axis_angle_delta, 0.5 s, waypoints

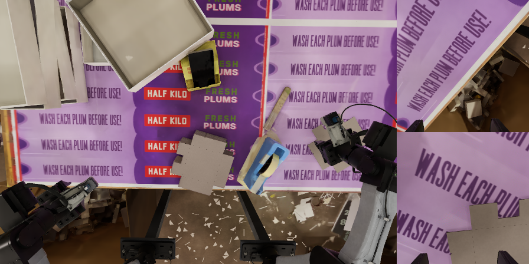R 455 -358 99, 16 10 -98, 47 -88 -1, 57. L 298 400 187, 3 2 -100, -81 -58 -3, 56. Camera 576 43 846, -14 0 -99, 2 -100 -1

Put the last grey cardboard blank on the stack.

right position: 2.2 -1.7 -2.7; rotation: -0.61 0.16 0.78 6.4; gripper: 5.6
left position: 0.1 1.5 -1.0; rotation: -0.17 0.41 0.90 3.9; gripper: 5.6
